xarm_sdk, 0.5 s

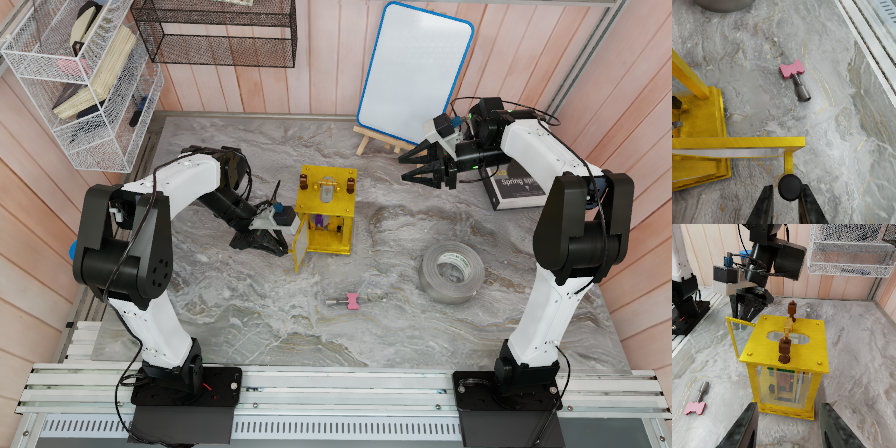R 372 -107 233, -5 97 -25, 100 6 3, 37. L 251 141 115, -25 -65 -72, -95 30 6, 16. Camera -151 41 839, 54 -2 -84, 1 -100 2
right.set_servo_cartesian([372.2, -106.7, 233.4, 172.5, -75.3, 100.9])
right.set_gripper_position(340)
left.set_servo_cartesian([250.8, 141.1, 114.7, 175.5, -44.1, -104.2])
left.set_gripper_position(147)

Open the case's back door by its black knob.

right.set_servo_cartesian([372.1, -106.7, 233.4, 172.8, -75.3, 100.5])
right.set_gripper_position(341)
left.set_servo_cartesian([251.7, 135.1, 122.6, 178.9, -45.6, -107.7])
left.set_gripper_position(254)
